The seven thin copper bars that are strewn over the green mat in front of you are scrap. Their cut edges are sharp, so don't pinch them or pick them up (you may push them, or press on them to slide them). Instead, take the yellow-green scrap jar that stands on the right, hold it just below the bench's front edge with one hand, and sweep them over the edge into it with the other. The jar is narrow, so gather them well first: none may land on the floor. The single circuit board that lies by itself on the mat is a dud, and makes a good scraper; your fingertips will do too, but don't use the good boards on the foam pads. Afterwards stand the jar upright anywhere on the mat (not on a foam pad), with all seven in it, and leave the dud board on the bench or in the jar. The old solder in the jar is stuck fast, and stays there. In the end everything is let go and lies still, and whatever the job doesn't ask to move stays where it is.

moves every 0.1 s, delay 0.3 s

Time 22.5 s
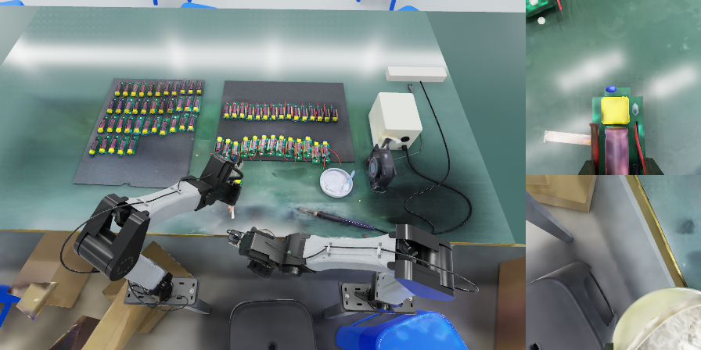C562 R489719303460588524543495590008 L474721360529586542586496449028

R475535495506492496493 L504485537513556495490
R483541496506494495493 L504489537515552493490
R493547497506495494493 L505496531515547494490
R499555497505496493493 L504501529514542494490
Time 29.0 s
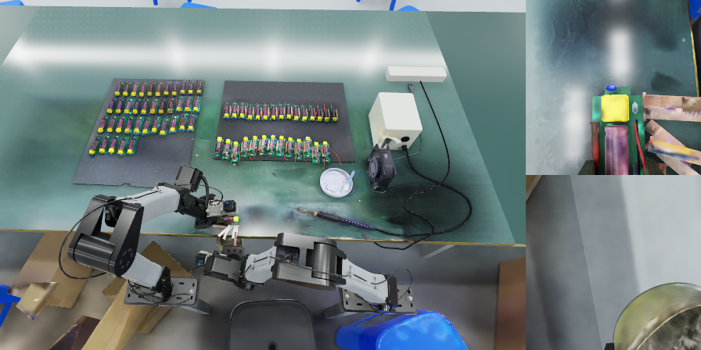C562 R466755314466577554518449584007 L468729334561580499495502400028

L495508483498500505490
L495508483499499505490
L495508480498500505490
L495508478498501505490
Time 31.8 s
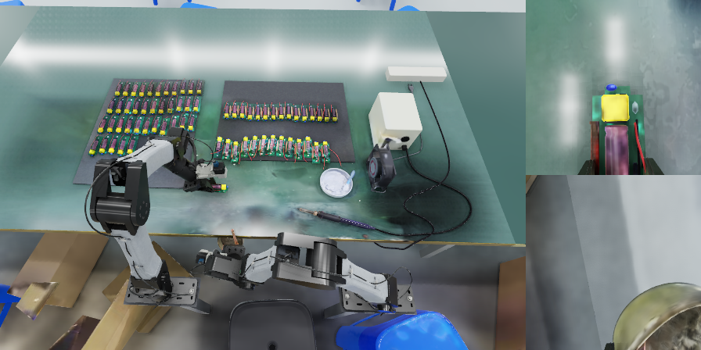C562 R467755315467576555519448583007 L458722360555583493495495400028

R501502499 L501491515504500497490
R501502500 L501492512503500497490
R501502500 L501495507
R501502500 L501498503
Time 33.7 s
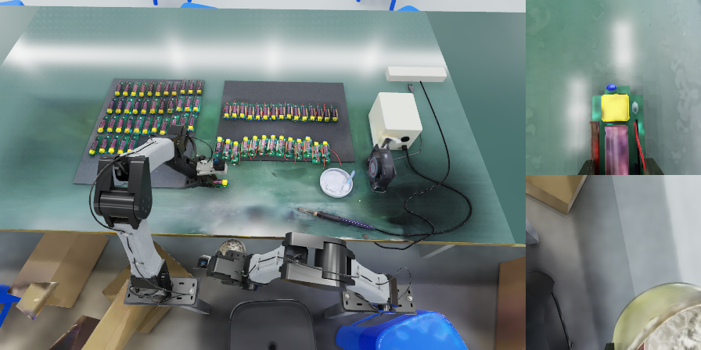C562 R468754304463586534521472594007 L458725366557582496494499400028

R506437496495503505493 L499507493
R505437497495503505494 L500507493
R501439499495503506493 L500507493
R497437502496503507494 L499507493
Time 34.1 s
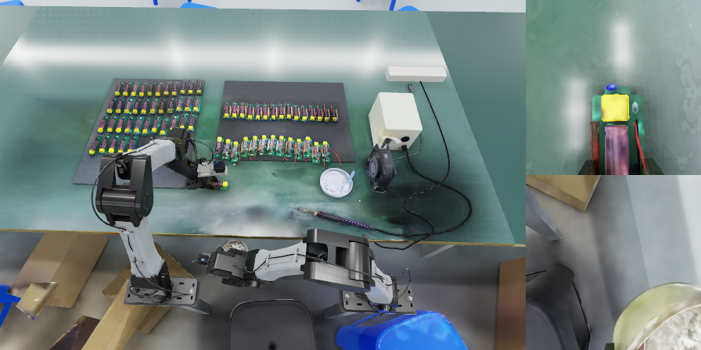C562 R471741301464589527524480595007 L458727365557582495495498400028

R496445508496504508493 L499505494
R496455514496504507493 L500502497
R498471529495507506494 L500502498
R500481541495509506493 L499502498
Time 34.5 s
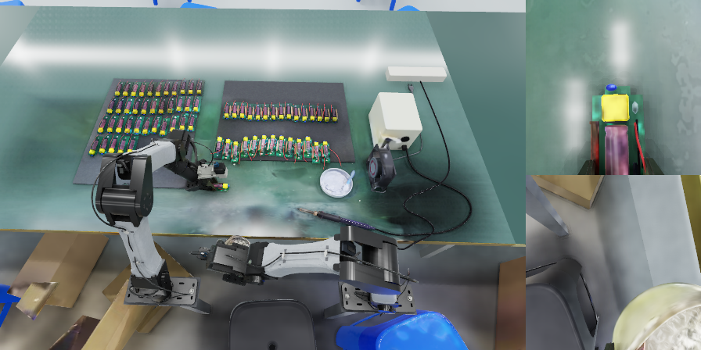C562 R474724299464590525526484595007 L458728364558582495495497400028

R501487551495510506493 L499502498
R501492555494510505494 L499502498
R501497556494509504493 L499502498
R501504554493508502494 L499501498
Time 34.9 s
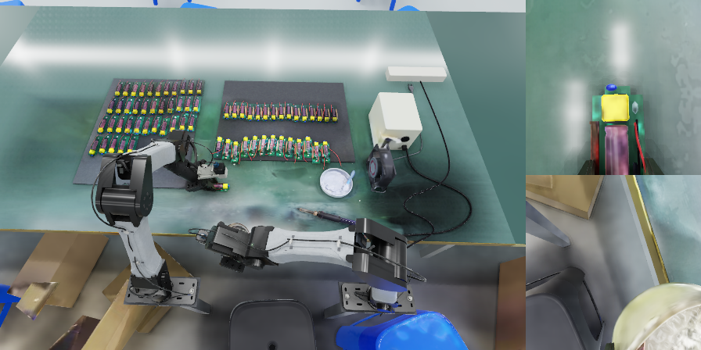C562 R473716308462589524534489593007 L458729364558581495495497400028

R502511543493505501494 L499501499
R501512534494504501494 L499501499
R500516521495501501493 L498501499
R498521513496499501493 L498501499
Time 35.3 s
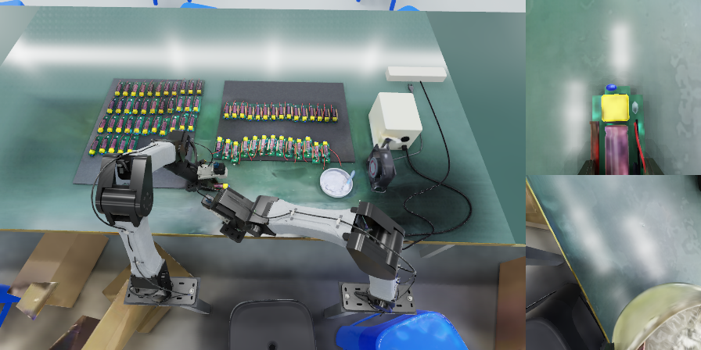C562 R474713327461588526548495587007 L458729364558581495495498400028

R499525507497498501494 L498501499
R500527504498497500494 L498501499
R504527501498498499493 L499501499
R508530500497498497494 L499501500
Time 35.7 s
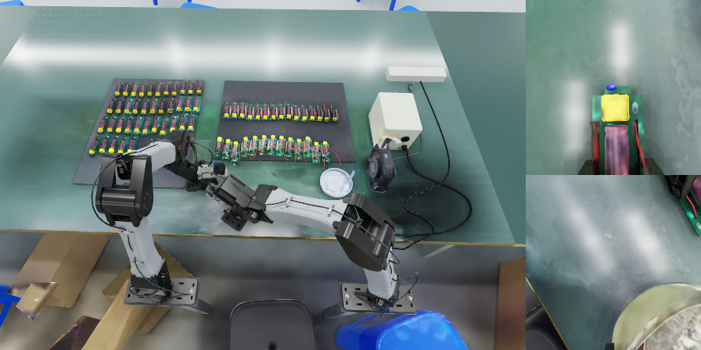C562 R473716334462589525552498585007 L458729364558581495495498400028

R509527499497498497493
R509521499497498497493
R508517499497498498494
R508515500497498498494
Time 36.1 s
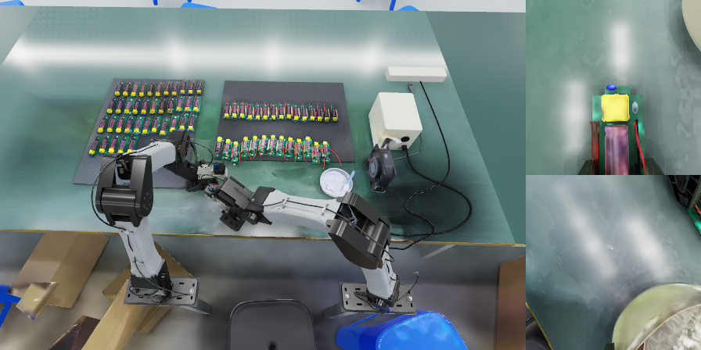C562 R472720335460588526552499586007 L458729364558581495495497400028

R508515500497498498494
R508515500497498498494
R507514500498499498494
R504510499
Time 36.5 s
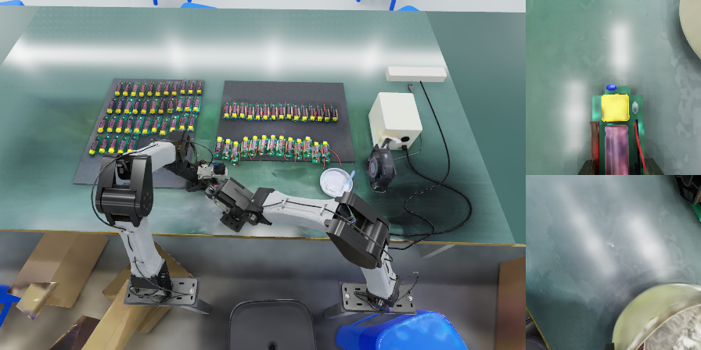C562 R472721335460588525551499586007 L458729364558581495495497400028

R505510499
R505510498498500498494
R505510498498500498493
R505506499498500498530 L499498500501500501540
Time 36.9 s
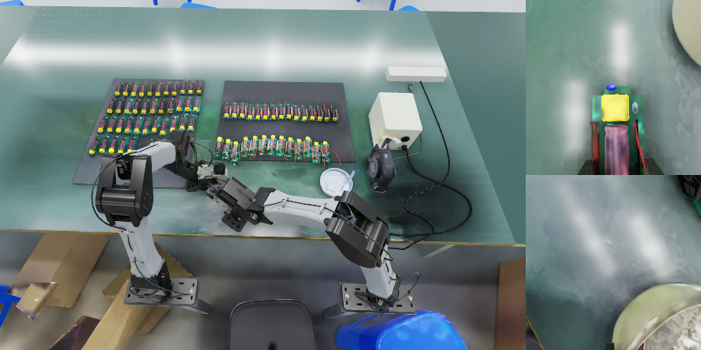C562 R472722336459588524550500586007 L458729364558581495495497400028

R505503498498500498530 L499496500501500501540
R504502498498500498519 L500494501501500500533
R500500500500500500500 L500500500500500500505
R500500500
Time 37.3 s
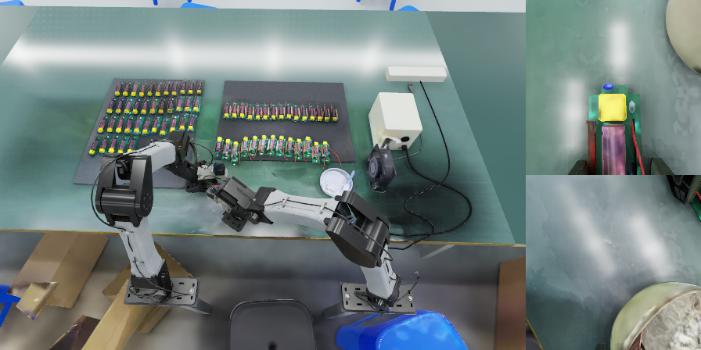C562 R473722336459588524550500586026 L458729363558582494495496400051

hold
R502501499
R502501499
R502501499
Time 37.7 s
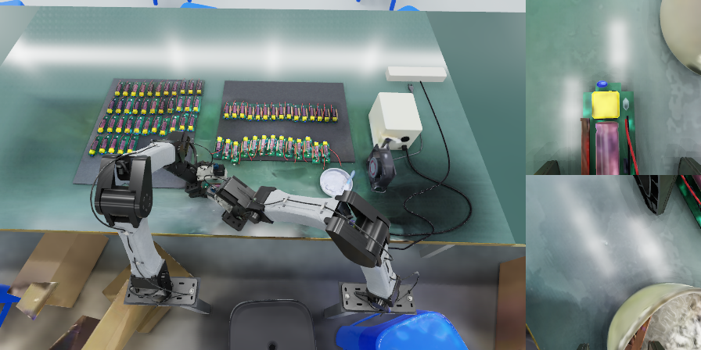C562 R473722336459588524550499587035 L457729363557582494494496400070

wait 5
R503500496498501498500 L502497503501499499500
R507501493497501497500 L502494505502498499500
R505495495498501498500 L502493505502498498500
R500488497 L502492505502498498500
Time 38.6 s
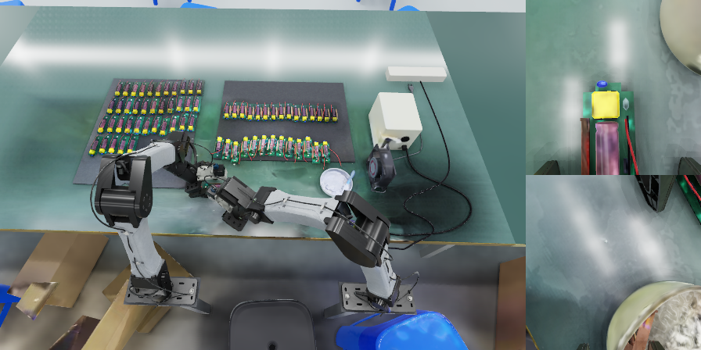C562 R473723336460588524550499587035 L457729363557582494494496400070

R499479498 L503486507502498498500
R496470500 L504480508502498497500
R493462501501501503500 L505471511502499497500
R491456503502501504500 L507462515503499495500
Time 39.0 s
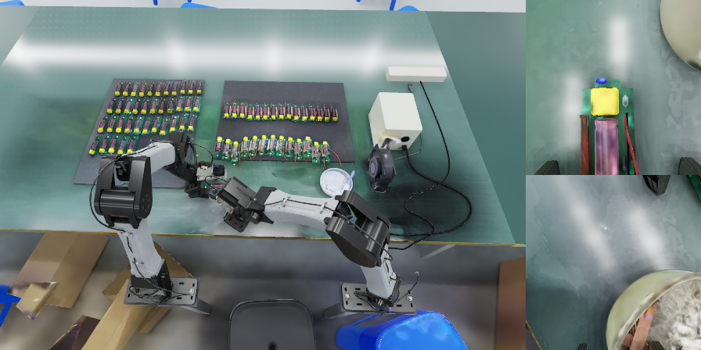C562 R475723335463590522550499587035 L457729363555583494495497400070

R490448503502501506500 L505453520506499494500
R489440504503501507500 L504448521507499492500
R496435500504501508500 L496440518508499492500
R502434496504501508500 L489436516509499492500
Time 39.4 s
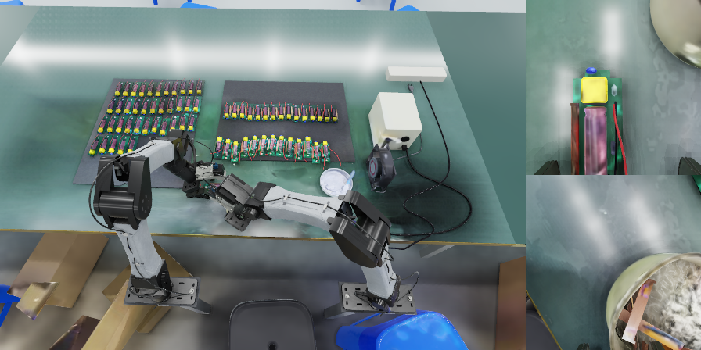C562 R477720334468593519550499587035 L455726361552585491495492400070

R508437492503501507500 L487437516510500492500
R509439492503501507500 L489441516511501492500
R506449493503501507500 L495452515511501492500
R503457495503501507500 L499460514510501492500
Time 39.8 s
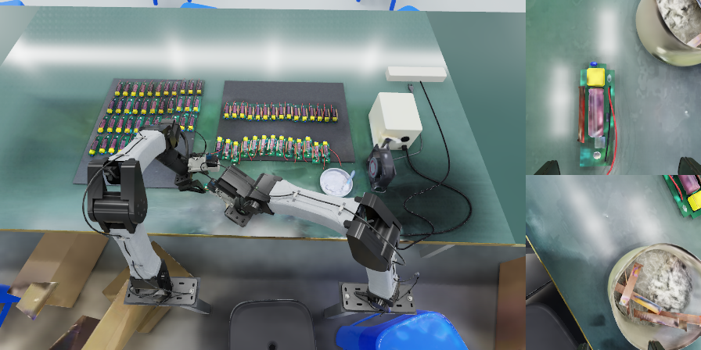C562 R479707333467592520550499587035 L451714361552585489497489401070

R499468497503501506500 L503468513509501492500
R497475499502501505500 L505473513509500492500
R496478500502501505500 L507476512508500492500
R495478500502501505500 L507477511508500492500
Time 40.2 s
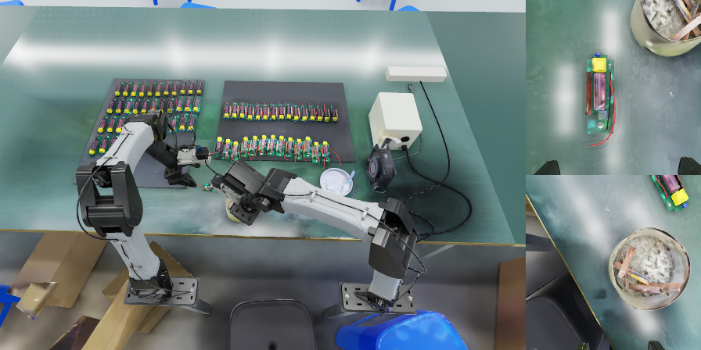C562 R483697330466592521550499587035 L447705362552585491496491400070

R495478500502501505500 L507477511507500492500
R495478500502501505500 L507477511507499492500
R496481500502500505500 L508479510506499493500
R498488499501500503500 L508484506504499493500
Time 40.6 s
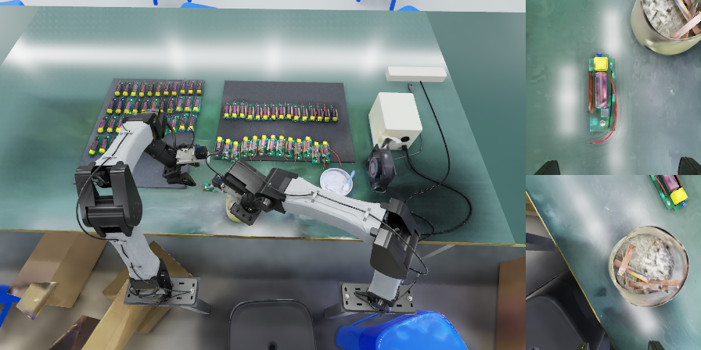C562 R483696330466592521550499587035 L446704363552585491495493400070

R499495499 L507491503502500494500
L505497501500500496500
L503499501
L501500500
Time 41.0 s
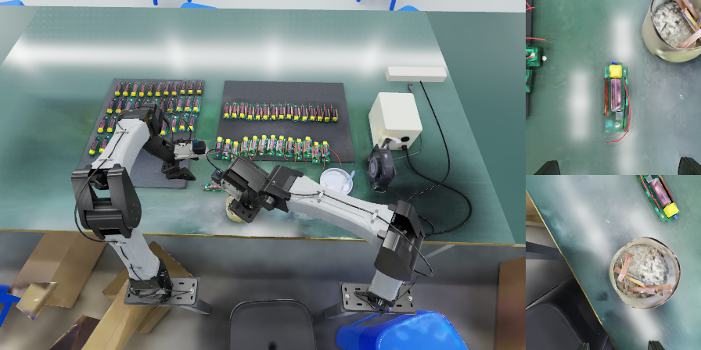C562 R482691331462590523551500586035 L447699365555583497496499400070

R499502500
L499502500
L499502500
R500503500 L499502500
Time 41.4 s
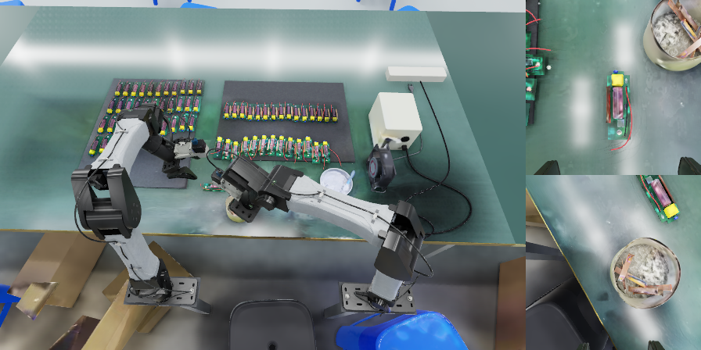C562 R482691331462590523551500586035 L448698365558582497496499400070

R500503500 L499502500
R500503500 L499502500
R500503500 L499502500
R500503500 L499502500
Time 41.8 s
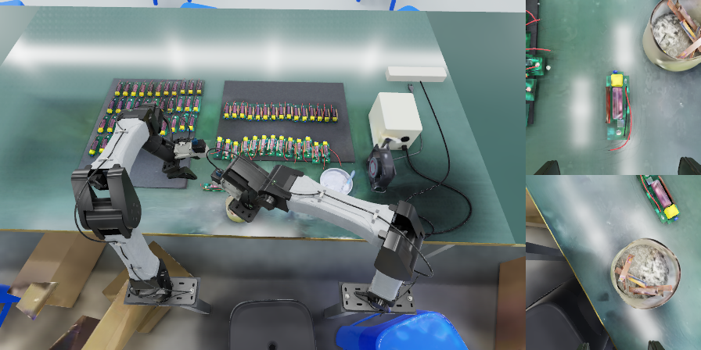C562 R482690331461589523551500586035 L448698365558581497496499400070

R500502500
R500502500
R500502500
R500502500
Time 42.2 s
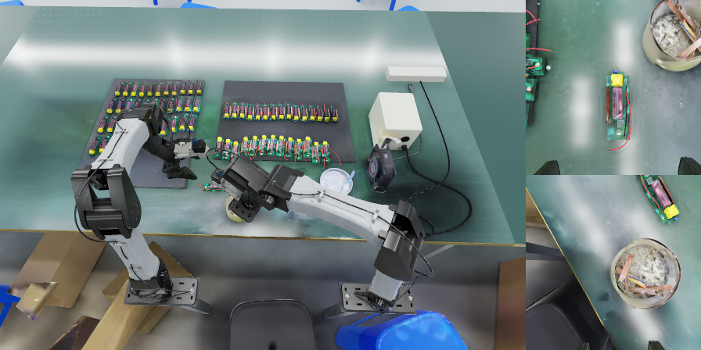C562 R482690331461589523551500586035 L448698365558581497496499400070

R500502500
R500502500
R500502500
R500502500
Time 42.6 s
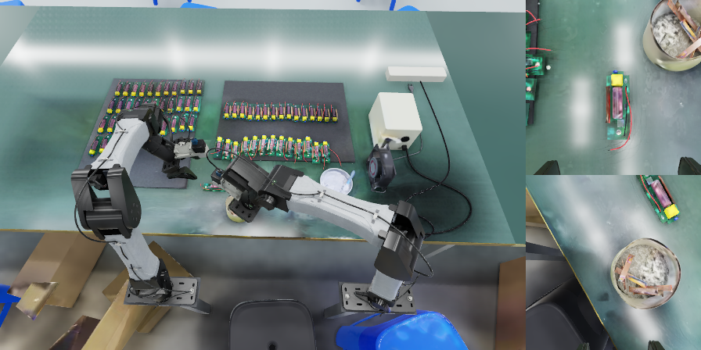C562 R482690331461589523551500586035 L448698365558581497496499400070

R500502500
R500502500
done
